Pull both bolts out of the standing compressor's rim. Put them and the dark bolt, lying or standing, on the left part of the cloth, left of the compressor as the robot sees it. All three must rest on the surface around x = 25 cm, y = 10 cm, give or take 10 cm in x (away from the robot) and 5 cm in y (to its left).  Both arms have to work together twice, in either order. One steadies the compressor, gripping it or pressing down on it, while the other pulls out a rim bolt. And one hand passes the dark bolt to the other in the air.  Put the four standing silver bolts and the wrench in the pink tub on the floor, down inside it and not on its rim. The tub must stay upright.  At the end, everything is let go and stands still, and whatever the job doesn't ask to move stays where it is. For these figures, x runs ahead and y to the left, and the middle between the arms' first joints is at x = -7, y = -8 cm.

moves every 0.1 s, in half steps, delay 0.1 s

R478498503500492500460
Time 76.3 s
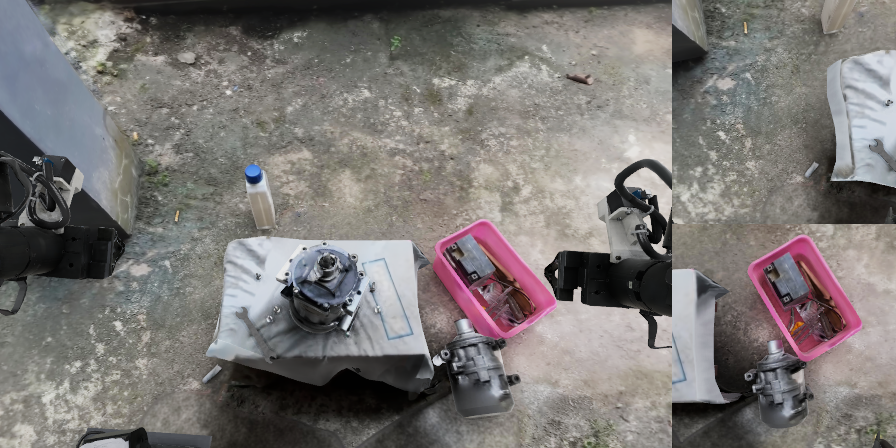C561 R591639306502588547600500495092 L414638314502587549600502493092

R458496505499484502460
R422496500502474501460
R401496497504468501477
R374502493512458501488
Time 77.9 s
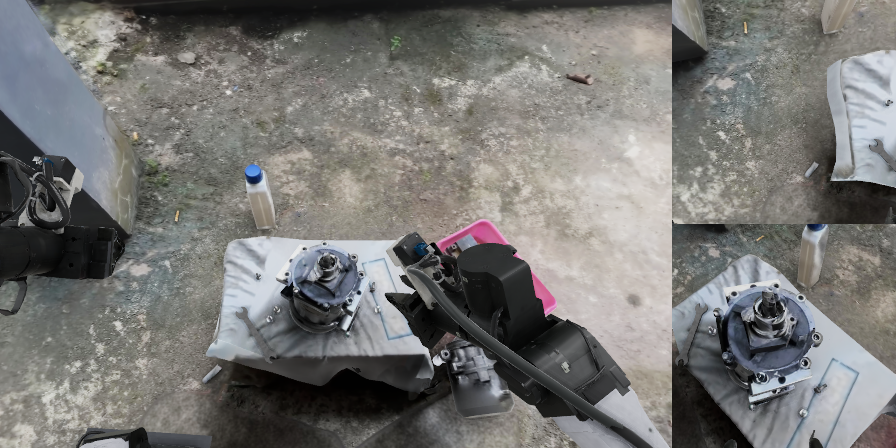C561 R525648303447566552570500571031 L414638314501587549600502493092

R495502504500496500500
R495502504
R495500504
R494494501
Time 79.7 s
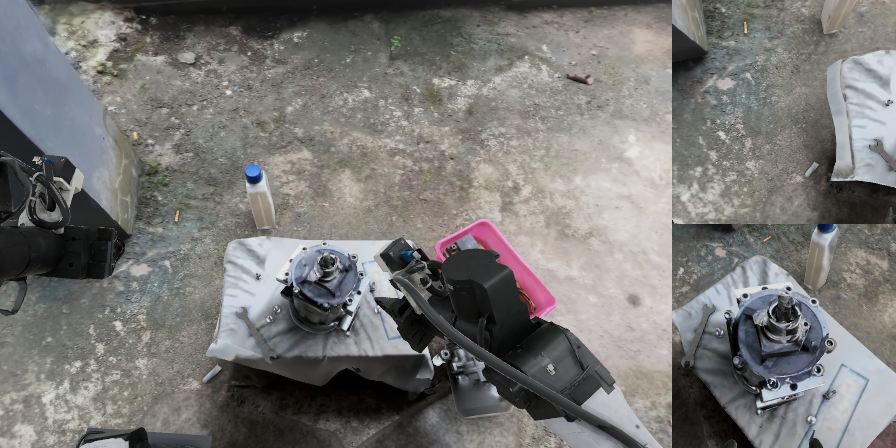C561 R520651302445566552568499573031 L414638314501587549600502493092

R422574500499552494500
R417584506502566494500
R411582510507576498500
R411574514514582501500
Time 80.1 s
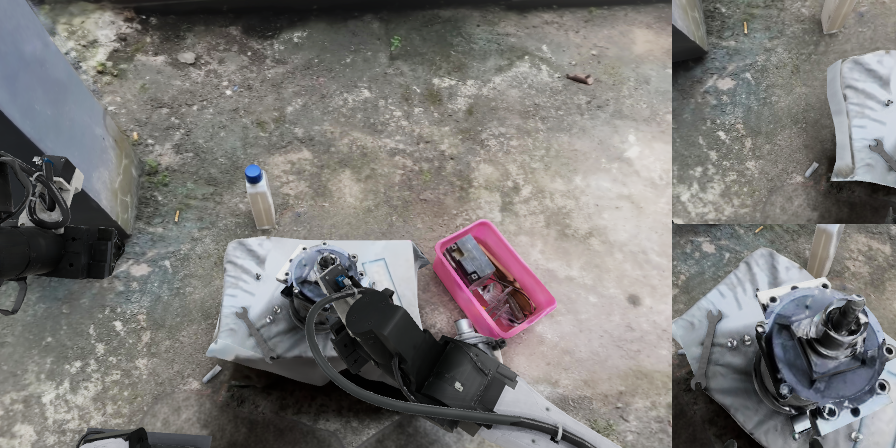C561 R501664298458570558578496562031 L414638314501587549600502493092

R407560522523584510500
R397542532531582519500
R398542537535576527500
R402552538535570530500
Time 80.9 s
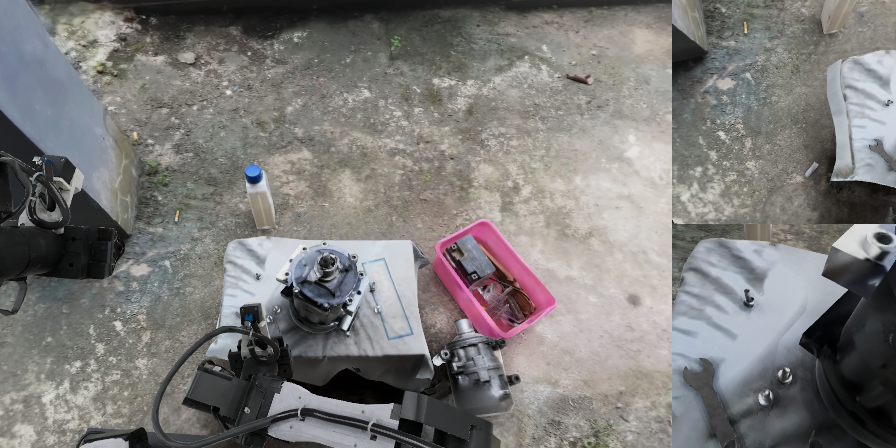C561 R471698301500558581599491506031 L414638314501587549600502493092

R487514530518520516500
R498520532514514508500
R502512524511510506500
R504502518508508503500
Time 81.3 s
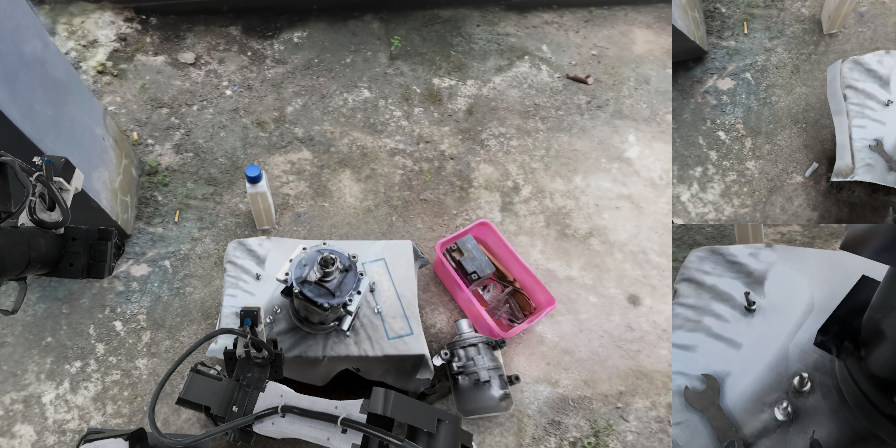C561 R469703303503554584600497499031 L414638314501587549600502493092

R505494516508508503500
R503494515508506503500
R503494515508506503500
R503494515507506501500
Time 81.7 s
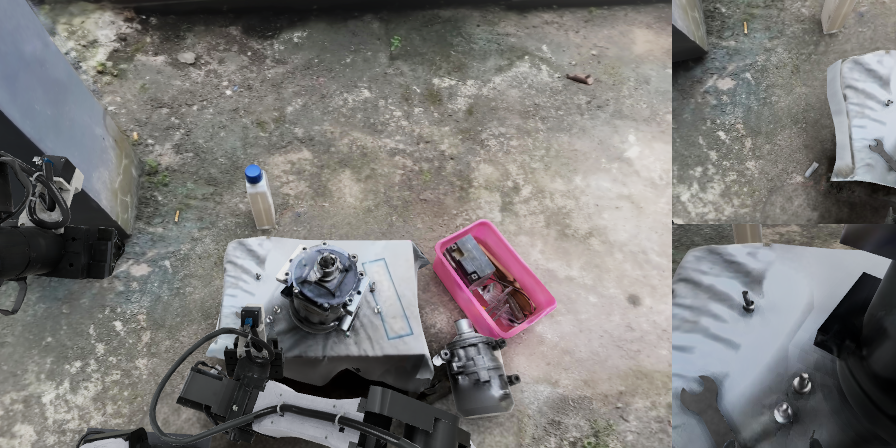C561 R469704303503554584600498498031 L414638314501587549600502493092

R505496514507506501500
R505496514507506501500
R505496514507506501500
R505496514507506501500
R505496514506506502500
R505496514506506502500
R503496512504506501500
R503496512504506501500
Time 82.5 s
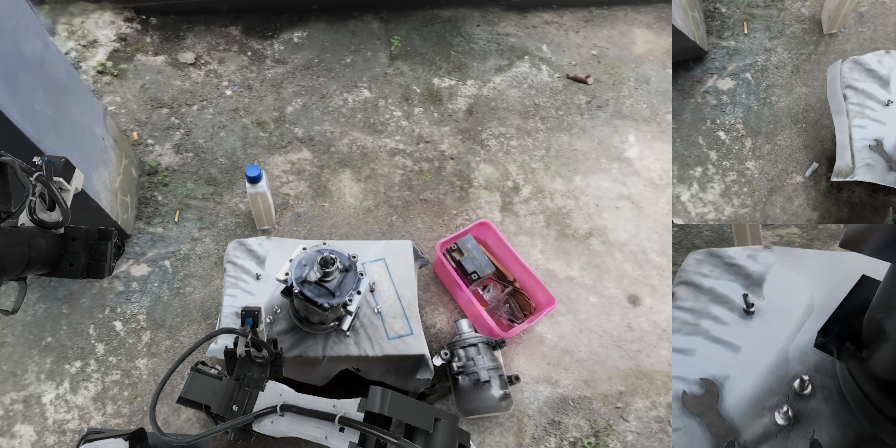C561 R469704304503553585600498497031 L414638314501587549600502493092

R502496514506506502500
R499494514506504502500
R499494514506504502500
R504482521506506505500
R508470529508506509500
R509494535506506505500
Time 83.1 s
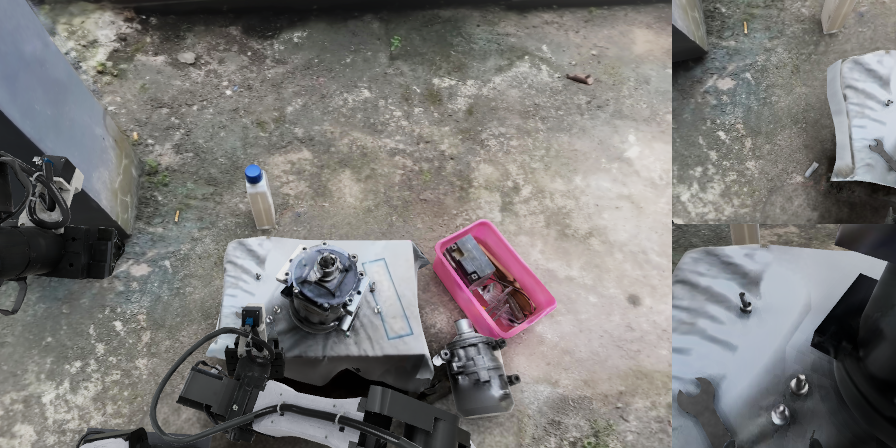C561 R469704304504553585600498497031 L414638314501587549600502493092

R513520533504506498500
R511528531504504495500
R511538529502502494500
R512538527503502492500
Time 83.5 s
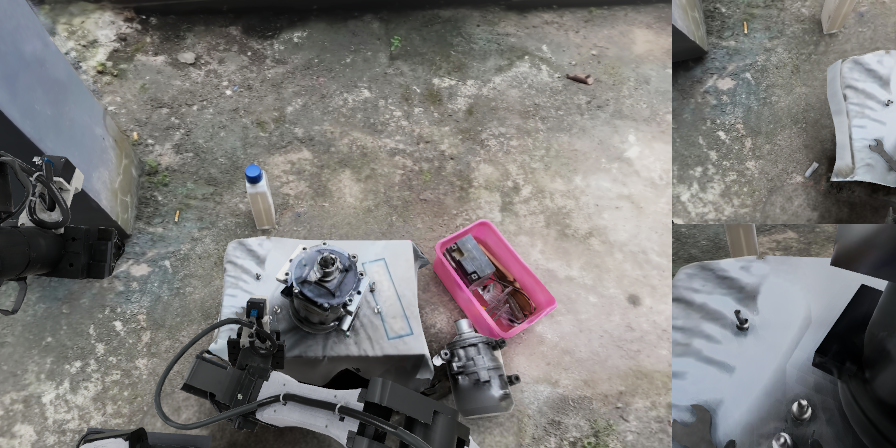C561 R469705308504552585600502494031 L414638314501587549600502493092

R513532523502500491500
R507524513501500493500
R504518505501498493500
R502514504
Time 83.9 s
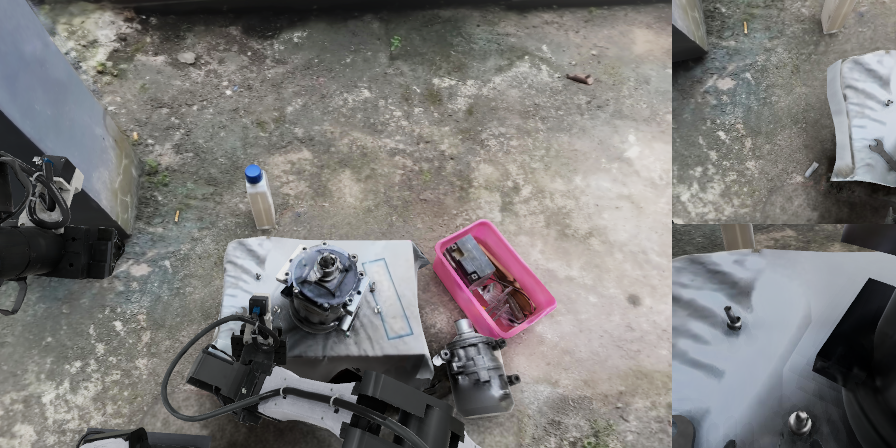C561 R470709311504552585600500495031 L414638314501587549600502493092

R502510504
R505512504
R505512504
R505512504
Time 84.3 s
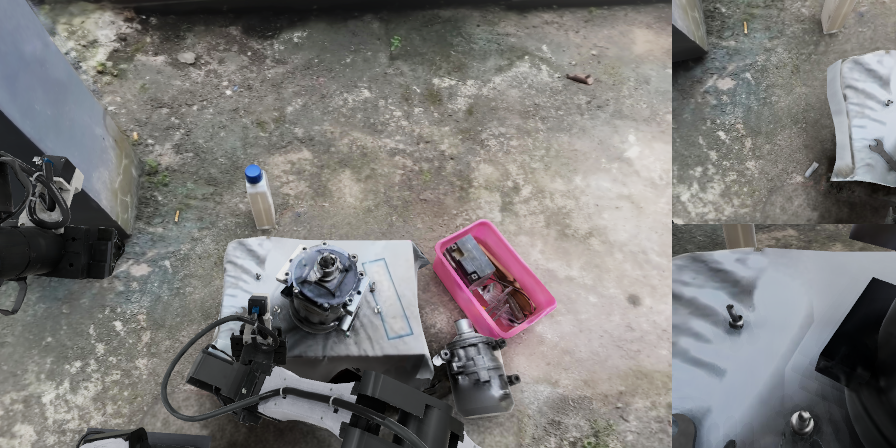C561 R470709311504552585600500495031 L414638314501587549600502493092

R505512504
R505512504
R505512504
R505512504
R506510502
R505504504
R502498504
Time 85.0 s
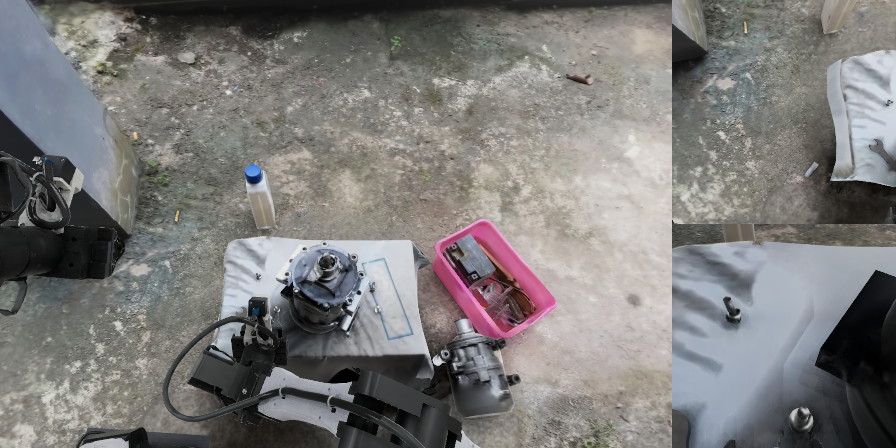C561 R470711311505552585600498496031 L414638314501587549600502493092

R502496504
R502496504
R502496504
R502496504
R502496504
R502496504
R502496504
R502496504
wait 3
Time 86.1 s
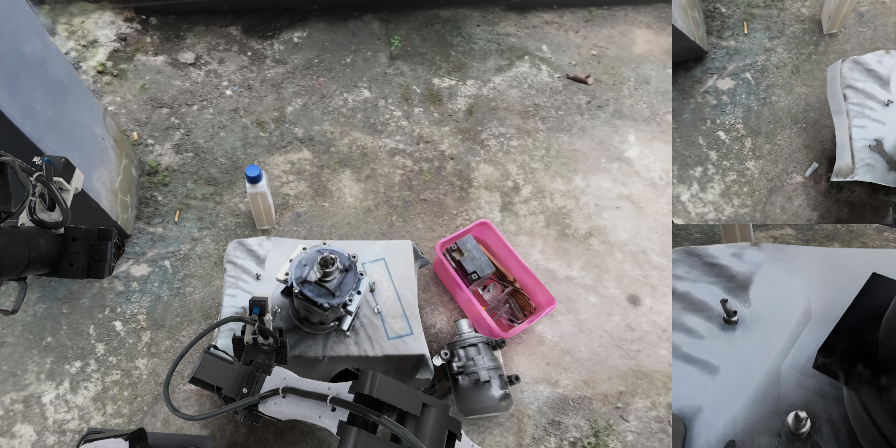C561 R470711311505552586600498495031 L414638314501587549600502493092

hold
R498500499502500501469
R498500499502500501469
R501500498500500500490
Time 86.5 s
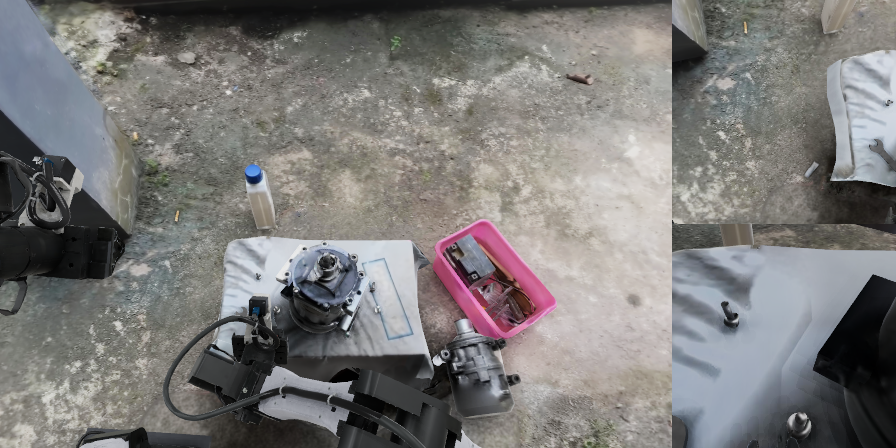C561 R470710311505551586600499495008 L414638314501587549600502493092

hold
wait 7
R485454486501500508496
R474408475505498516496
R486396456500504520496
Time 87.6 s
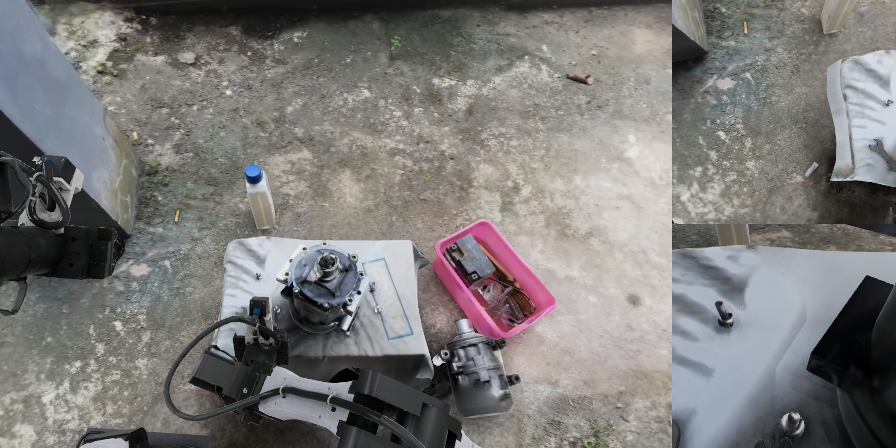C561 R472710311507551586600495495005 L414638314501587549600502493092

R498388440496508525496
R537404433490524525496
R575428432486538525496
R603436448489552527496
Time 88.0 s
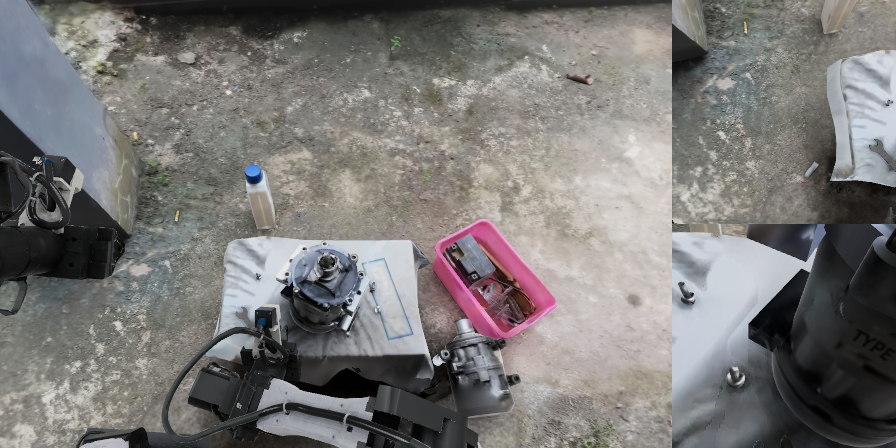C561 R482702301518556581598484490005 L414638314501587549600502493092

R618438462494560528496
R629440474496560525496
R635444483498558522496
R643456502495552519496
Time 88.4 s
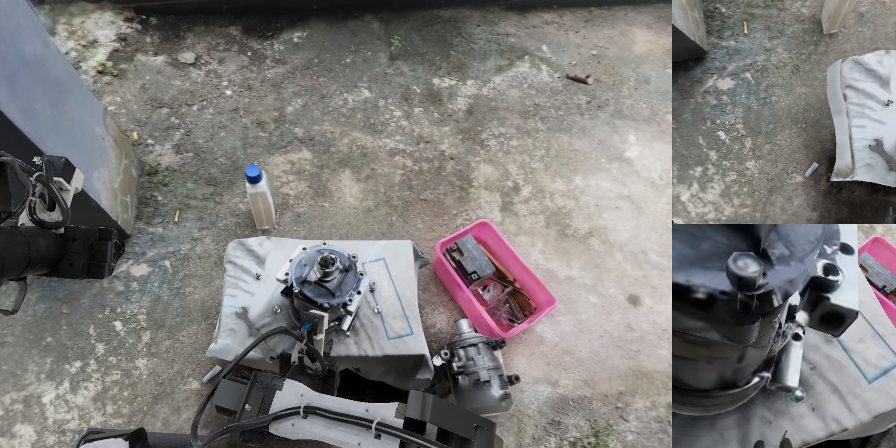C561 R504694294540559570592479466005 L414638314501587549600502493092

R644466513492546517496
R644486526485536513496
R641502533480526510496
R637522538473516509496
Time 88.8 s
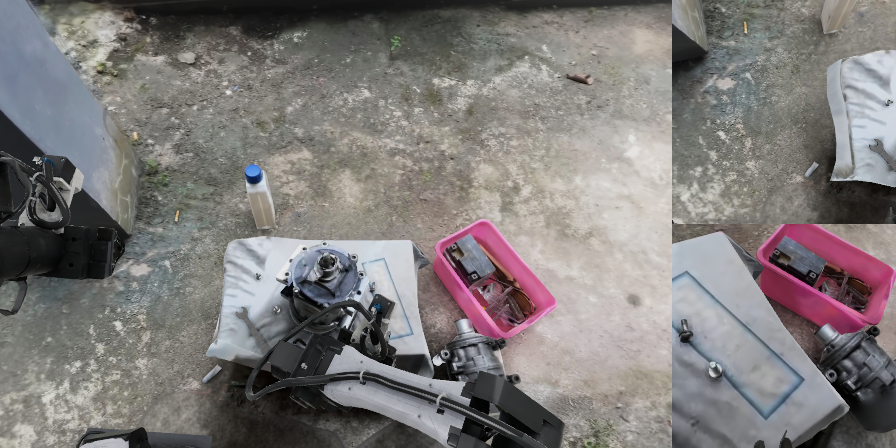C561 R530691298554563555580480444005 L414638314501587549600502493092

R636532540469508507496
R632540542465504509496
R629544542464500507496
R626558540461498511496
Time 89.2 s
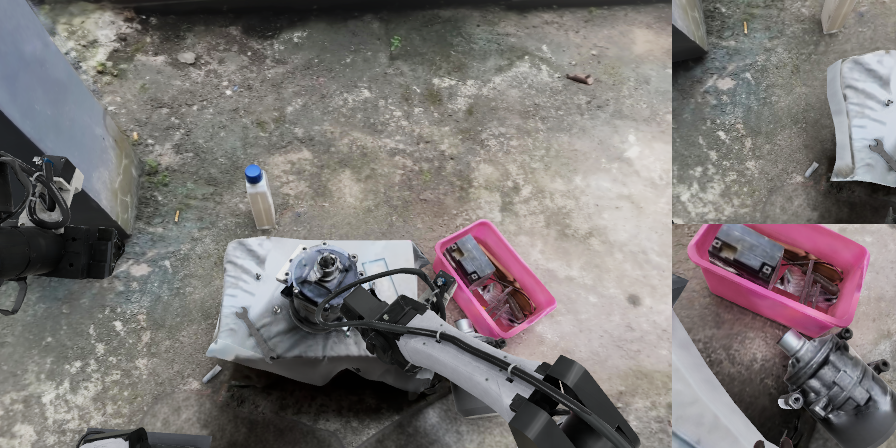C561 R555699307557572539573478435005 L414638314501587549600502493092

R622568539461498515496
R613568550468496521496
R605570564476496524496
R597580570482492527496
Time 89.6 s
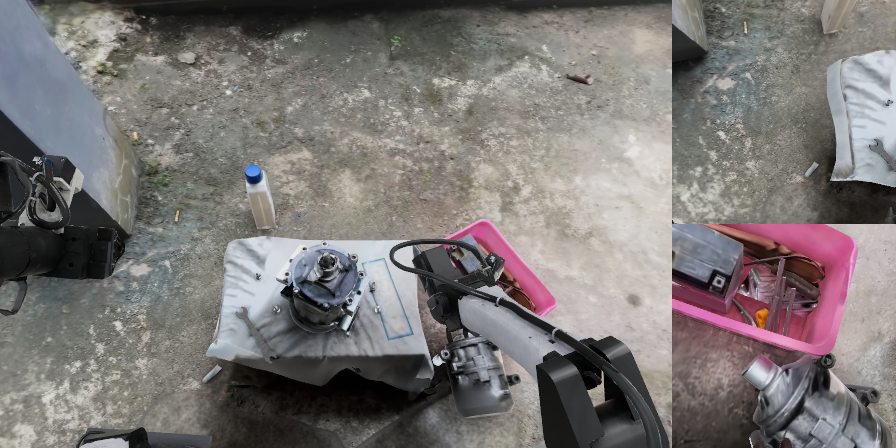C561 R579709316553581525569476432005 L414638314501587549600502493092

R587582580490492530496
R574580600501490531496
R566580614510490530496
R559588614516488528496
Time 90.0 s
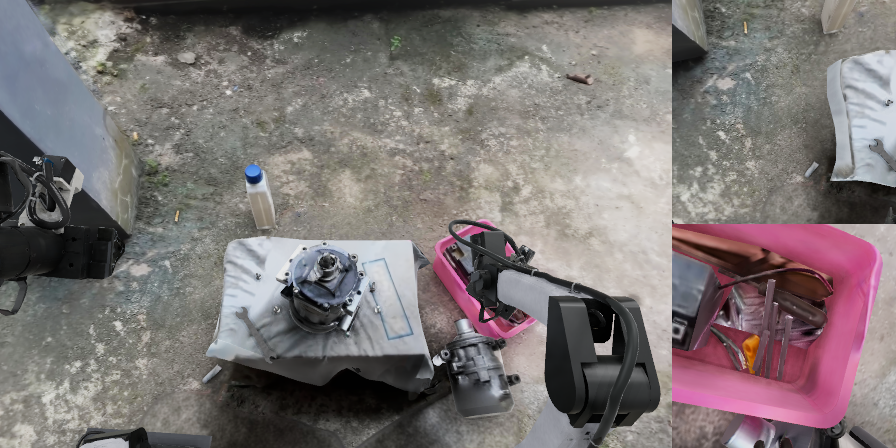C561 R597725327543588519568481429005 L414638314501587549600502493092

R554596610518490526496
R538596588516490522496
R525594572515490517496
R506574551513490513496
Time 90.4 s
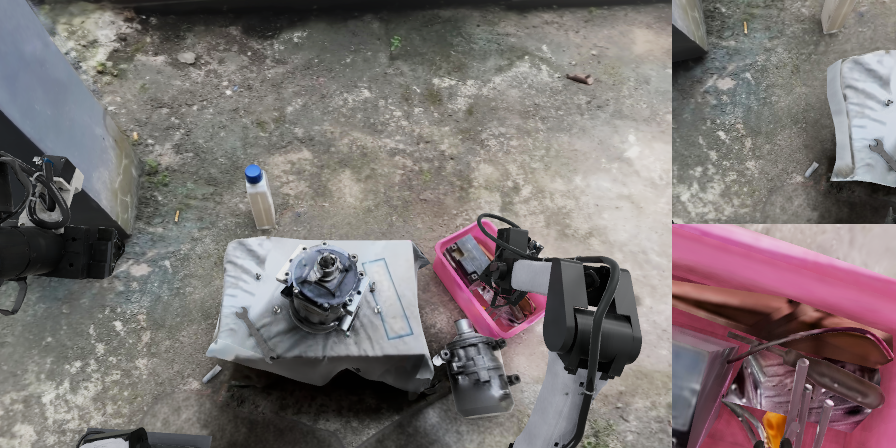C561 R608743340534590525570493429005 L414638314501587549600502493092

R499558540510492510496
R497540533507494508496
R497530536509494505496
R497512533509496505496
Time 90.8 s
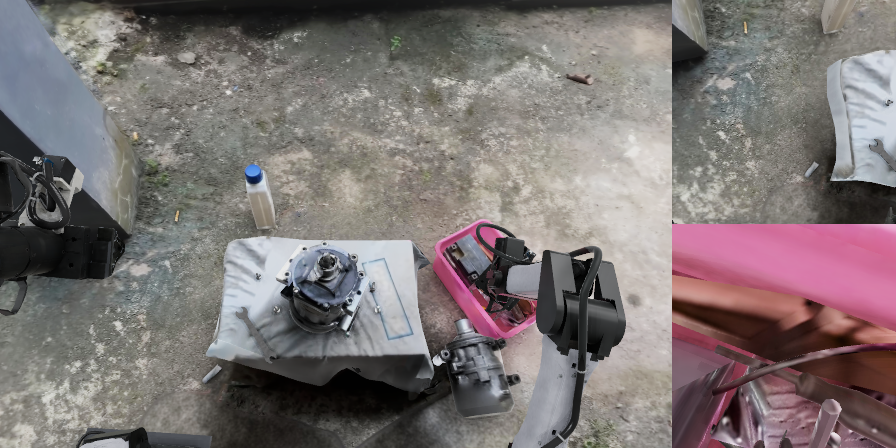C561 R609755342531591526571496430005 L414638314501587549600502493092

R497500530509496505496
R492498524506496505496
R488500516505494504496
R488500516505494504514
R488500516505496504514
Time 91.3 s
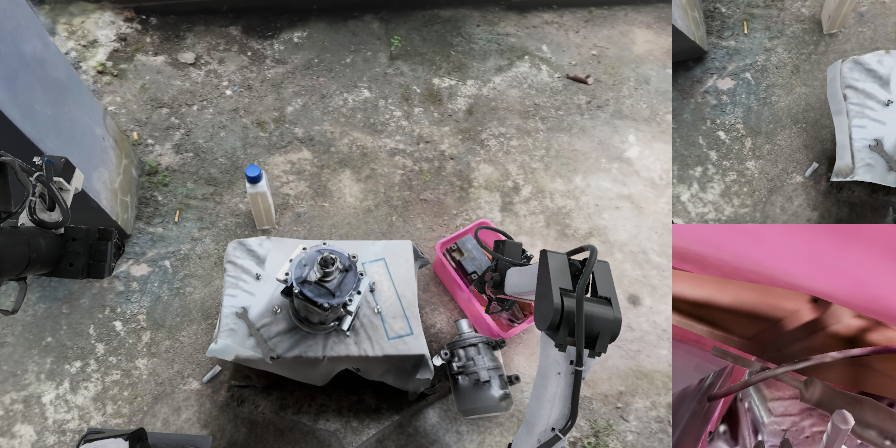C561 R609757342530591527572497430006 L414638314501587549600502493092

R487502513504496505511
R487502513504496505500
R489500514504496505500
R487502513504496505500
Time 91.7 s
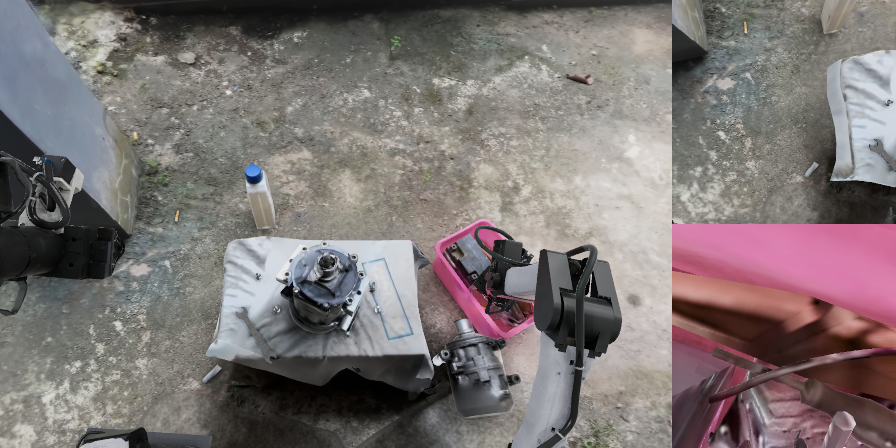C561 R609757342530591527572497431018 L414638314501587549600502493092

R487502513504496505500
R487502513504496505500
R487502513504496505500
R487502513504496505500
R490500513505496504500
R496500512
R498498509
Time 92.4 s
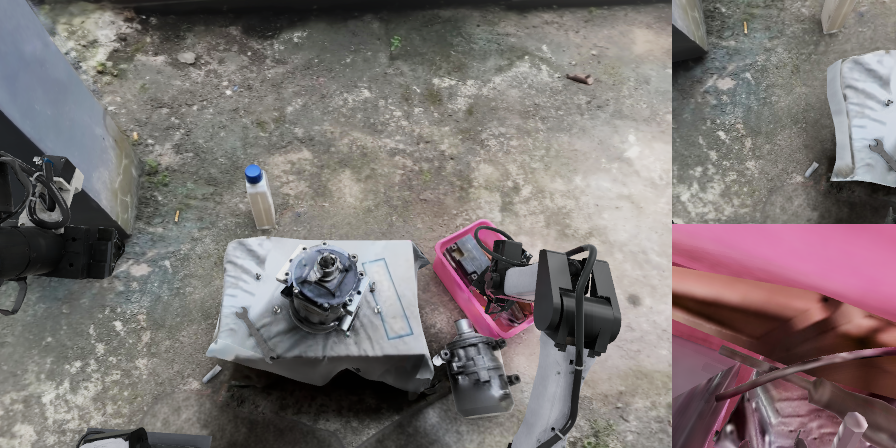C561 R608758342528592528572499431018 L414638314502587549600502493092

R498498506
R499498504
R499498504
R499498504
R499498504
R499498504
R499498504
R499498504
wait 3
R503460515504500498500
R504422528510500497500
R495382526512498497500
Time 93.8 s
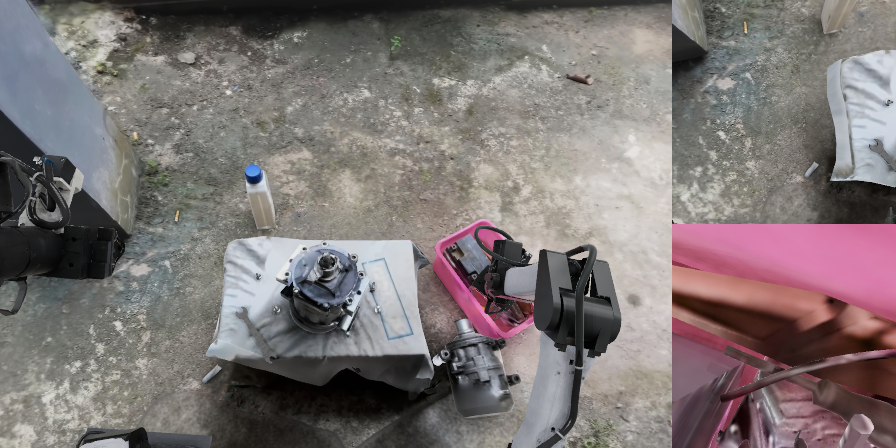C561 R608758342528592527573499431018 L414638314502587549600502493092

R489342534518496496500
R465322513519490495500
R444328487518488493500
R425344457516484492500
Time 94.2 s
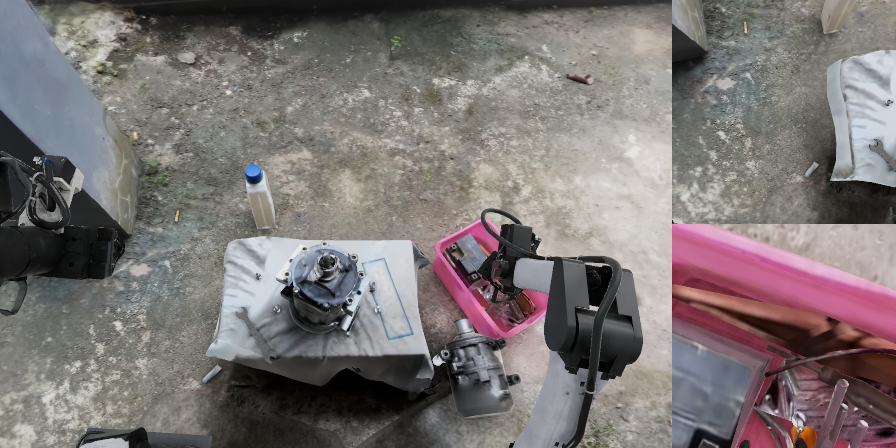C561 R604737345528590534575502434018 L414638314501587549600502493092

R419356445519482489500
R414368428519482489500
R412380421516482489500
R403392420516482492500
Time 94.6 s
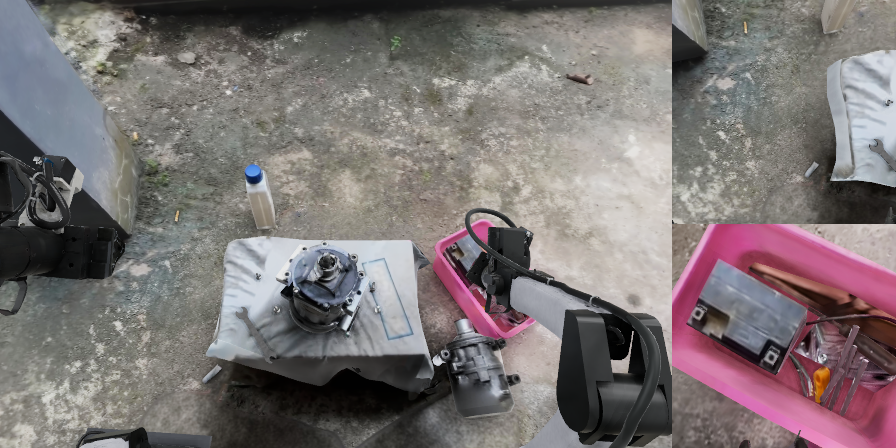C561 R591717337526586544582504444018 L414638314501587549600502493092

R398400423516484495500
R387400433513484500500
R384396448512486504500
R379396460511490506500
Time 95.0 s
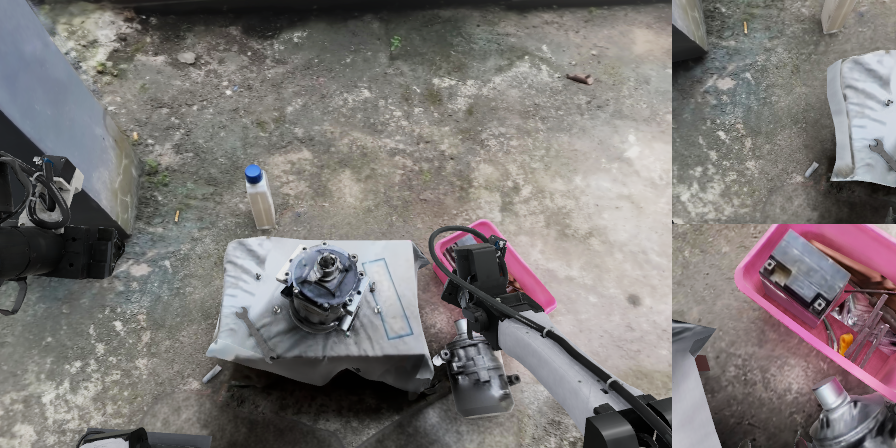C561 R568700322519584551592503461018 L414638314501587549600502493092

R376386474515492507500
R372392479516494505510
R372404476513494503510
R370410475519494502505
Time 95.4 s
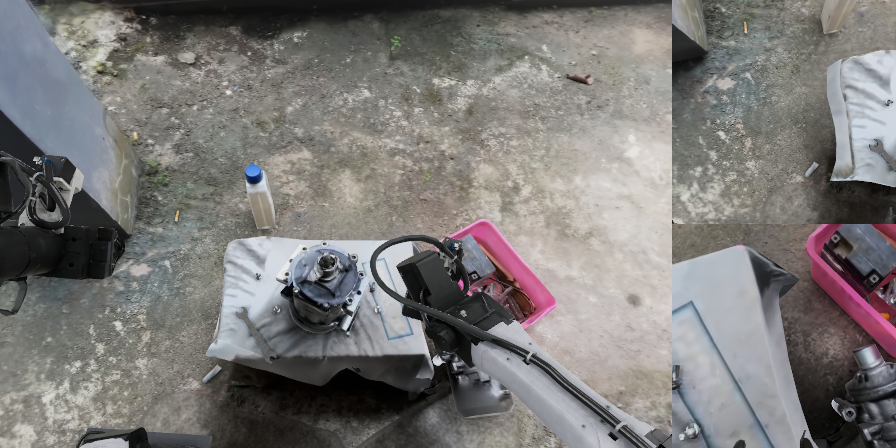C561 R545687314511585552597503475025 L414638314502587549600502493092

R366420477523494500500
R363430480531494499500
R360436485540494501500
R361448491544496502500
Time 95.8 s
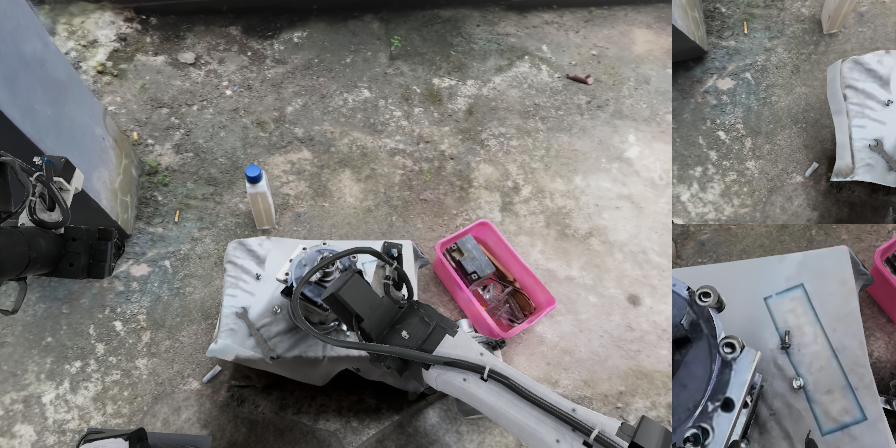C561 R518677308504580560599504488027 L414638314502587549600502493092

R357454498548498504500
R357464511548504504500
R358472519544508502500
R362490537537516501500
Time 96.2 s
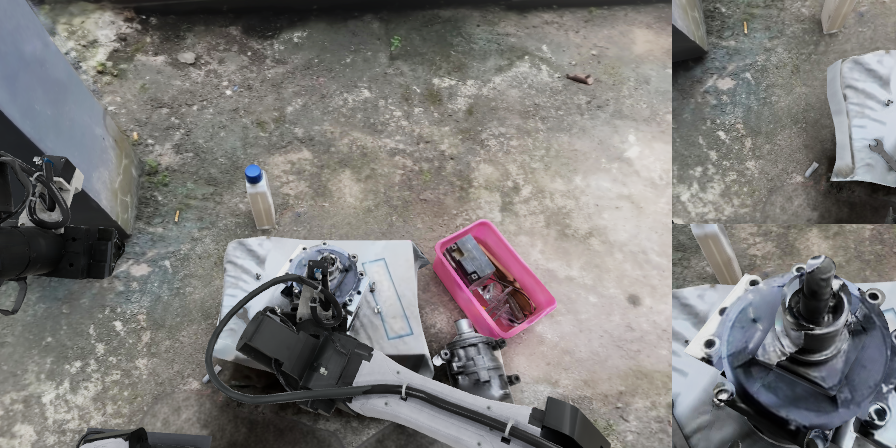C561 R491675306498567574600505498027 L414638314502587549600502493092

R367504551534520501500
R396534576527528498500
R419556592522532497500
R449568589520530498500
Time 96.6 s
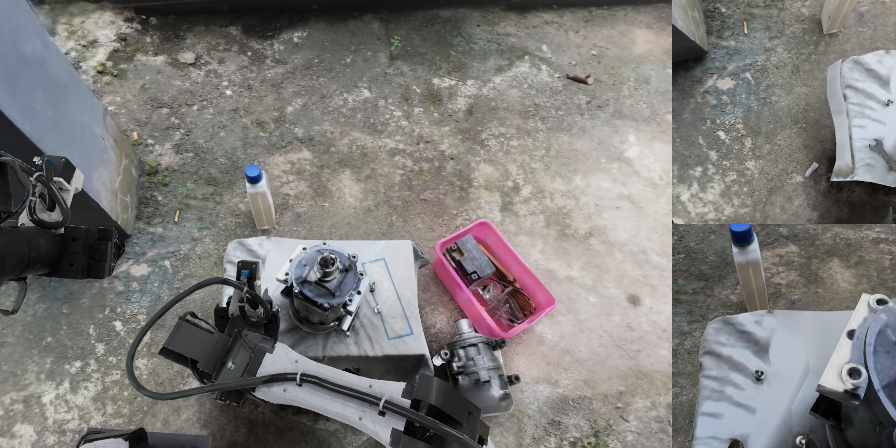C561 R466682314505558582600502493027 L414638314502587549600502493092

R472572585516528499500
R499552570513524500500
R507536556513520503500
R512528537510514500500
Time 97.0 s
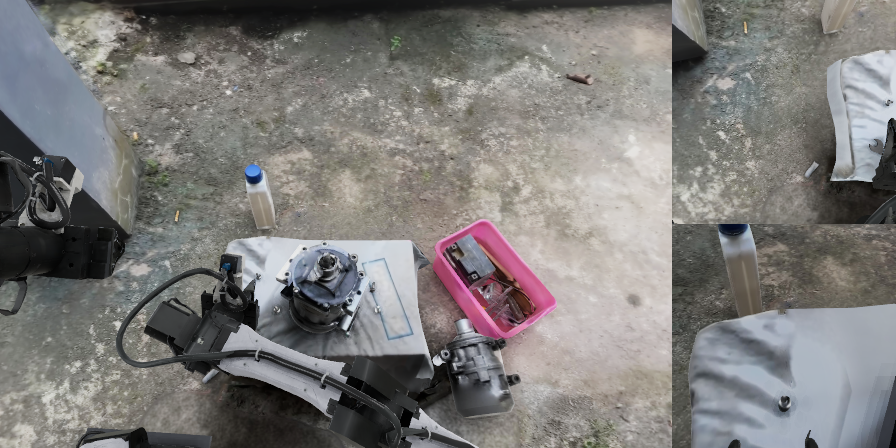C561 R459697324515555582599499483027 L414638314502587549600502493092

R513530523508508496500
R513518515508506496500
R516506512507506498500
R520504510505506494500
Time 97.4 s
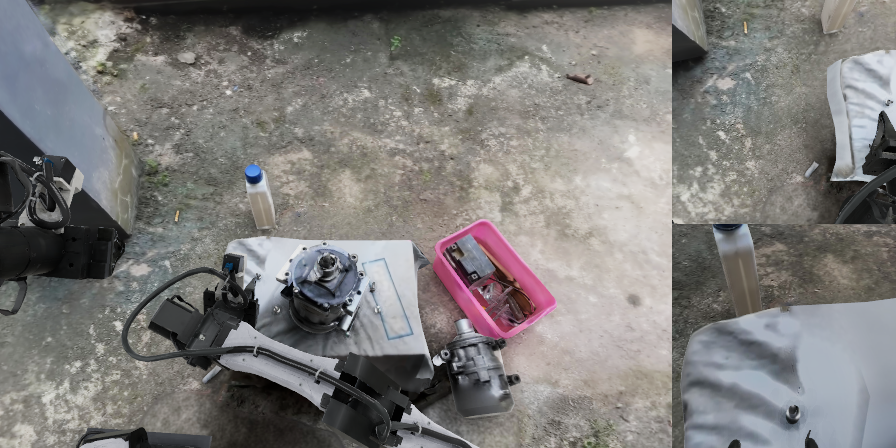C561 R459703327516554583598500481027 L414638314502587549600502493092

R520500510505506494500
R519498512505506494500
R519498512505506494500
R519498512506506495500
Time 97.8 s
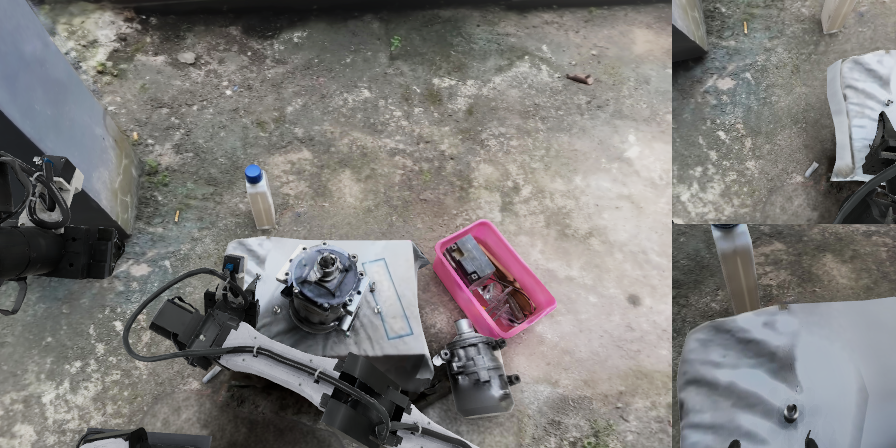C561 R459704327517554583598499480027 L414638314502587549600502493092

R516496512507506498500
R516494512507506498500
R519496512505506496500
R520496510505506494500
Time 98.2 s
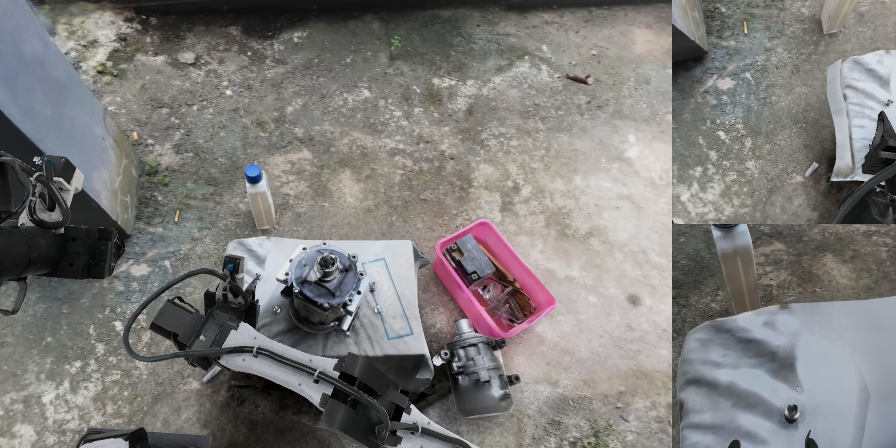C561 R459704327517553583598500480027 L414638314502587549600502493092

R520496510505506494500
R519496512505506496500
R517494511505506496500
R519494512505506496500
R524488524507508498500
R533480536507512498500
R538498539505512496500
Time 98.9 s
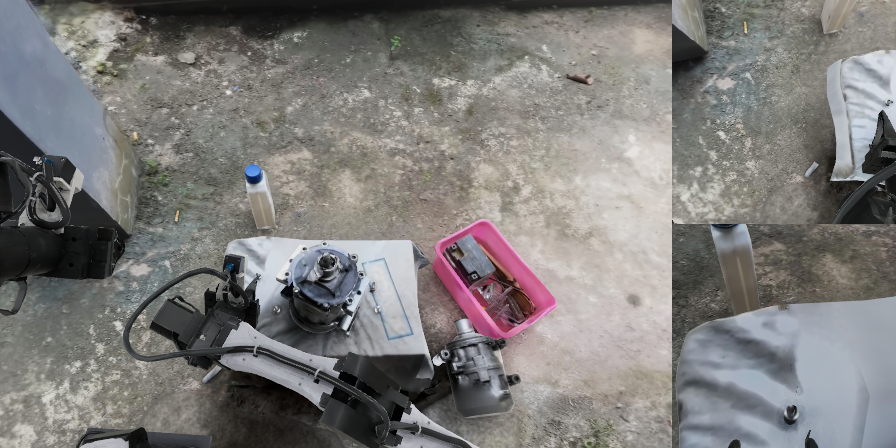C561 R459704327517553583598500480027 L414638314502587549600502493092

R536514538505510494500
R527526534505506494500
R528538526503504490500
R526538522501502488500
